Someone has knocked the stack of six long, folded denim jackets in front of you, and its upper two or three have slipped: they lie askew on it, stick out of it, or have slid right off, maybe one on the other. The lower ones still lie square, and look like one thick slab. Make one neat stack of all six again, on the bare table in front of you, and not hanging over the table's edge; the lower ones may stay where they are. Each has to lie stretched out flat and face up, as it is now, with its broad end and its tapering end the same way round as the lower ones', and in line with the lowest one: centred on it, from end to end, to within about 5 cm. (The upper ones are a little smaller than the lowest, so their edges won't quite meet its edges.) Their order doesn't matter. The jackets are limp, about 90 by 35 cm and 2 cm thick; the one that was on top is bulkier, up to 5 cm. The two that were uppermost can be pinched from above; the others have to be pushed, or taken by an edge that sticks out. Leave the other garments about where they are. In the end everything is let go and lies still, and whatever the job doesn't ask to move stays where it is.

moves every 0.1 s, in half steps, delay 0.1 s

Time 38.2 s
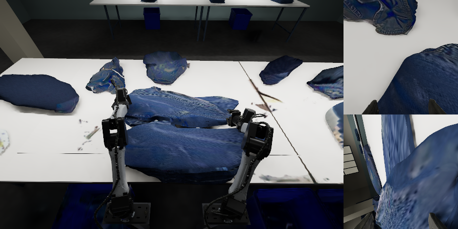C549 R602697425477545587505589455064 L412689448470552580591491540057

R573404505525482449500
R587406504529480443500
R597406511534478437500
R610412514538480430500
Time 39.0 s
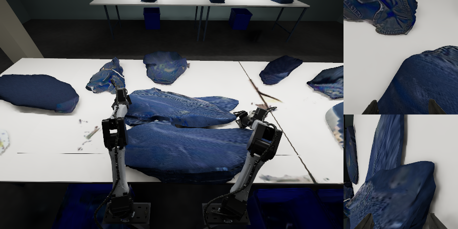C549 R615699420472554580543581461062 L412689448470552580591491540057

R564422520538484450500
R564426518536490454500
R568430518536494458500
R572434517534496461500
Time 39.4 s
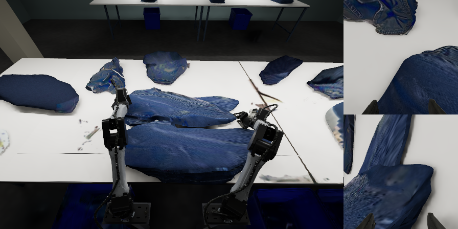C549 R616700419469554578556577470061 L412689448470552580591491540057

R568430518533498465500
R570434518533500465500
R574440517531502465500
R574442517531502465500
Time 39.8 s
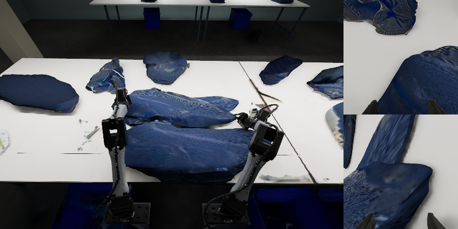C549 R616700418467552578561575476061 L412689448470552580591491540057

R574442517529506467500
R574440519527508471500
R574440519526510474500
R574440519526510474500
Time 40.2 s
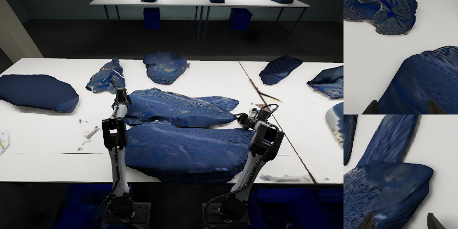C549 R616700418466552578564574479061 L412689448470552580591491540057

R574440519526510474500
R566442520524510476500
R544442522522506480500
R513442531523500484500
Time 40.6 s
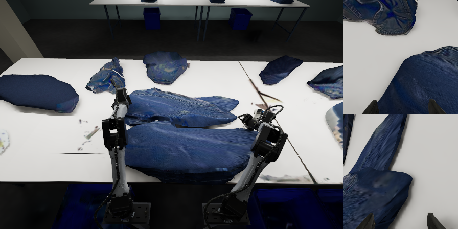C549 R625701416474553581567570475061 L412689448470552580591491540057

R497442532521496488500
R493444529519494490500
R494452523516494495500
R489462515512494497500
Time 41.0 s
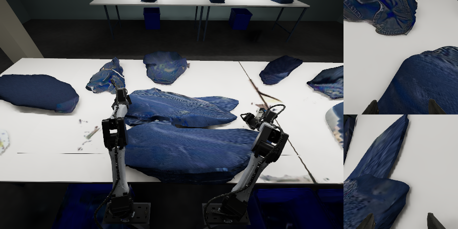C549 R628698418478550584570568478061 L412689448470552580591491540057

R485474509508496499500
R484482503504496502500
R488486501
R494490497
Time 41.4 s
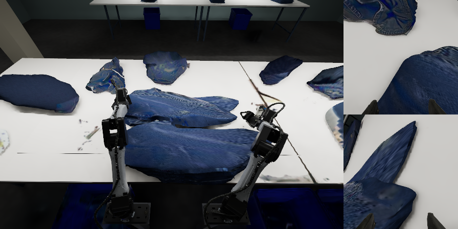C549 R627695420477547585571568482061 L412689448470552580591491540057

R499490494
R499492494
R501496494
R501504494
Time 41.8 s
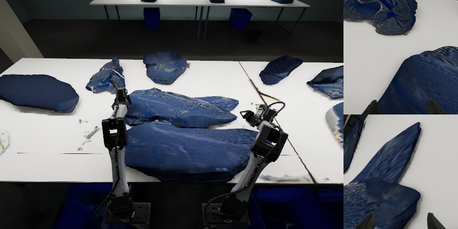C549 R627693420476546586571568483061 L412689448470552580591491540057

R501512494
R501514494
R502512496
R502508498
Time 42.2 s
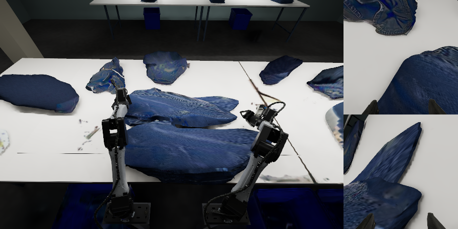C549 R626693420476546585571568483061 L412689448470552580591491540057

R502506500
R502506500
R500504500
hold
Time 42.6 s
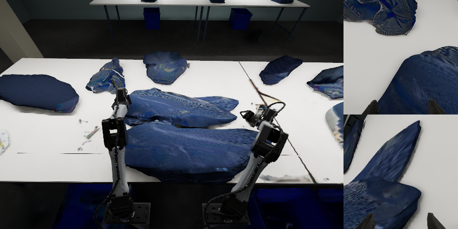C549 R626693420476547585571569482061 L412689448470552580591491540057

hold
R502504500
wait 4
R500502500498502500500 L496500498502500496500
R498502500498504502500 L494500499503502490500
R498502500493510509500 L486496495504502478500
R498500500489514513500 L475494490505502467500
R494498501486518517500 L462490485508500455505
R490494501484522520500 L462492481507502447505
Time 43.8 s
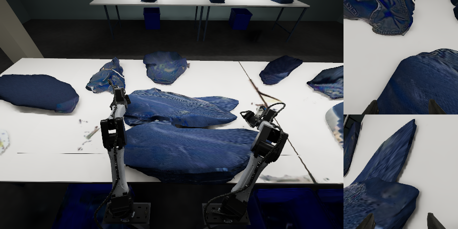C549 R627695419478549584567571477061 L411688448476552582590481539058

R486486503484522522500 L468494481507504443500
R486480503486524521500 L476496480505506441500
R488474503486524521500 L482498482504508439500
R490470503486524521500 L484500481504508437500
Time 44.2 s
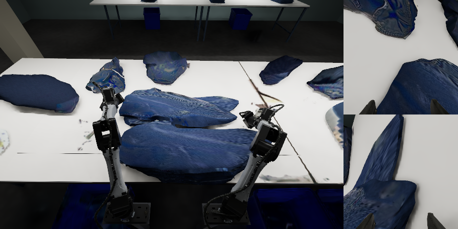C549 R625697419480554582555575464061 L403685446488551585582457537061

R488472501486526521500 L484506481504508437506
R486472503486526521500 L484518479502508436506
R482470506486526519506 L486536481500508436505
R478470506486524519506 L488552483498510434500
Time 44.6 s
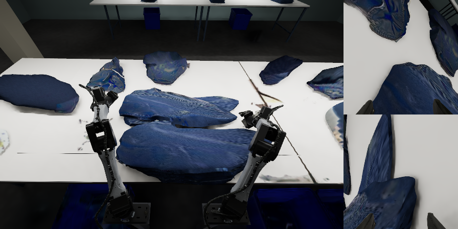C549 R623697419483559579541577451062 L398679444503545589568434531067

R473472509488524519505 L492572483498510434500
R471470509488524519500 L493592485496510434500
R471468509488526519500 L495604484496510432500
R471470509488526519500 L495608484496510432500
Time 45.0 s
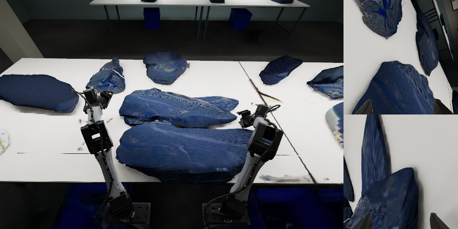C549 R619698419484565575526575440067 L395678442517537591548416525068

R475476508490524517500 L495610484496510438500
R479482510493520513500 L497610484497508442500
R487488511497516508500 L503610486496508452500
R493494511500510504500 L507608489494506460500
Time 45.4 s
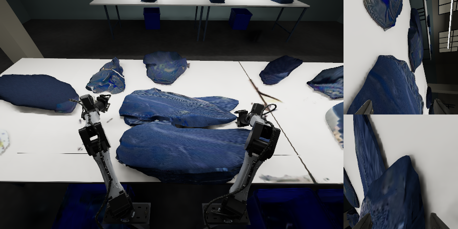C549 R614699419485569571513573433067 L393684441528528592526406521068

R497496510500508500500 L509600491493506471500
R499502510 L507598489492504477500
R499506510 L505594489490504481500
R497510510 L503596488490502481500
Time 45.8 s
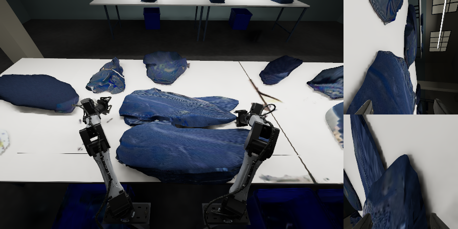C549 R614699420487569571509572431067 L394688441532522592516403518068

R497516510 L501600488488502481500
R495518509 L501598486488502483500
R495522509 L499598486487502485500
R495528507 L499596486487502485500
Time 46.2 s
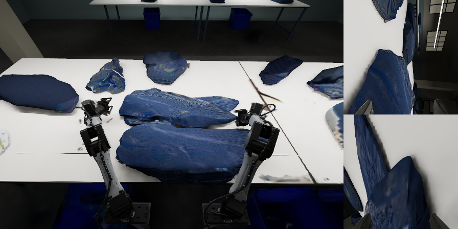C549 R614698421487568572509573432067 L394690442534520592512402517068

R495528507 L499592486487500487500
R494528505 L499588486487500489500
R494530503 L499582486489500489500
R494530503 L499582486487500489500
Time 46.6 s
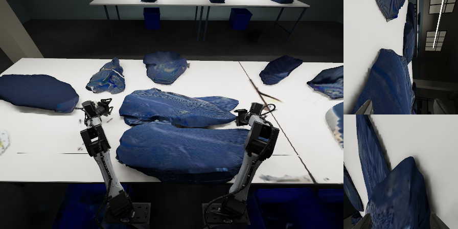C549 R614698421488568573509574433067 L394692442534520592511402517068

R494530503 L501584486487500489500
R494530503 L501586484485500489500
R494528501 L501580486487500491500
R496520500 L499554490489500493500
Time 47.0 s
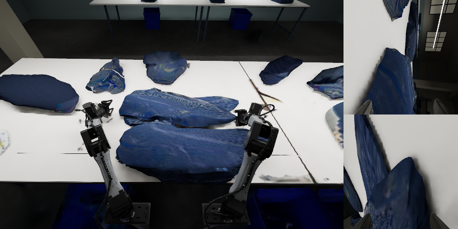C549 R614700421488568572510573433067 L394698441535521591508402519068

R500510500 L500518496
L500492500
R502496502 L502486502
R502496500 L502486502
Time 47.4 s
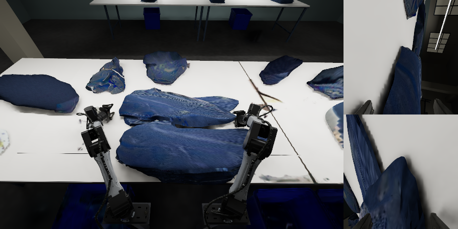C549 R613702421488569571510572432067 L394704439535524591506403523068

L500486502
L500486502
L500486502
L500486502
L500486502
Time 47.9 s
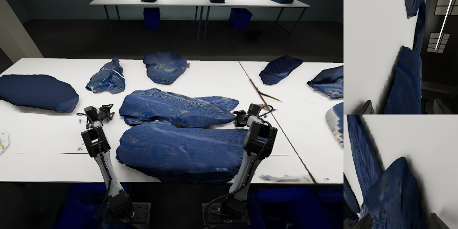C549 R613702421488569572510573432067 L394704439535524590505403524068

L500484504
L500484504
R500498500 L504486498502502504500
R500500500 L507486491500504504500
R500502500 L516488476497506506500
R500504500 L525492462491508507500
R500506500 L530498453489510509500
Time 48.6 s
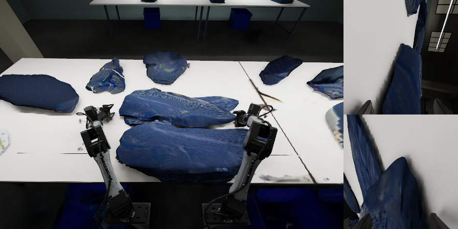C549 R613702421488569572510572432067 L396704437536526590506403525068

R500508500 L530502451487510509500
R500512500 L526510459489510509500
R500514502 L525518468491508507500
R500518504 L521524486492506505500
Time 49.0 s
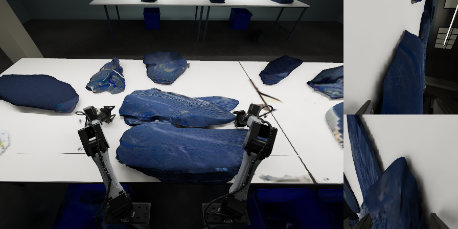C549 R613702421488569572510573432067 L399702431539532586511405530068

R501522506502500500500 L522526496494504503500
R499520508504500502500 L521520512
R497518510506500501500 L522518520
R497512512508500503500 L525518532
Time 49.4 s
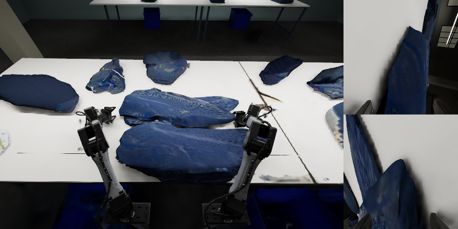C549 R614704422489568573510573433067 L401703430540534585512406531068

R496508516510498503500 L526524538
R494506517510498503500 L524538538494498499500
R492506517510498503500 L521558532490496497500
R491506513508498503500 L516568519487496495500
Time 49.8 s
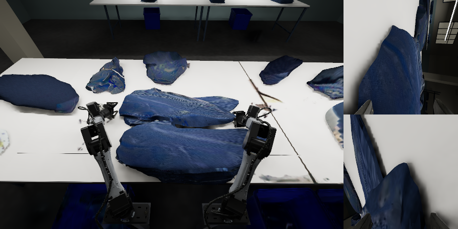C549 R614704424489565575509576436067 L404697437541531586516405526068

R491506511508498503500 L512566517487494495500
R489508511506498503500 L509558515487494495500
R489508511506496503500 L510552519490496497500
R489508511506496503500 L512550517490496497500
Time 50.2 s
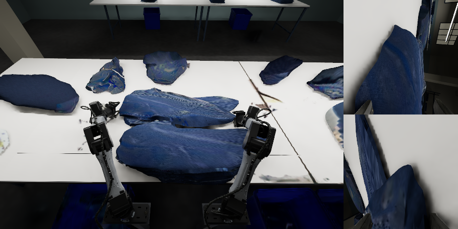C549 R614704425489562578509578439067 L406699439541532586515405528068

R489508509506496503500 L511554515490496497500
R489508509504498504500 L511558511490496497500
R489508507504498504489 L507560507490496497490
R488512505502498504489 L504558504490496497490
